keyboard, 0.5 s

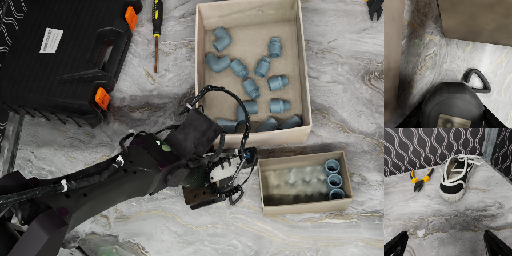R 353 771 372, 18 39 91, 96 13 -24, 95. L -82 844 215, 31 95 6, 19 -1 -98, 68. Camera 868, -14 92 36, 99 15 0

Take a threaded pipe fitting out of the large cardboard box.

L> a63 r35 s18 i3 e29 j1 x19
